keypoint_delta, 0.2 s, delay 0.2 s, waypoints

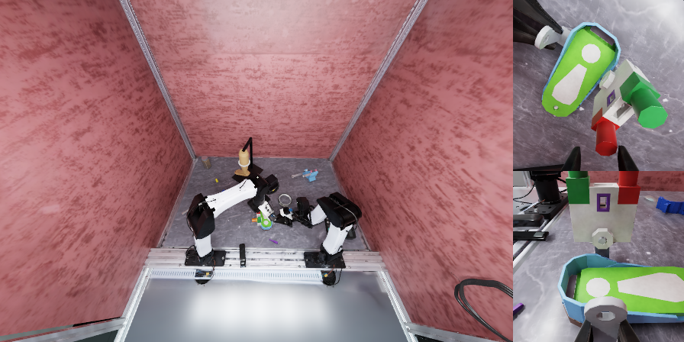R 121 828 323, -97 24 -8, -9 -1 100, 18. L 22 722 342, 4 100 2, -76 4 -65, 29. Camera 873, 1 77 64, 100 -1 0

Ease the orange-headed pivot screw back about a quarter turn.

R501500500498500520502501484 L466453454544503541530475560
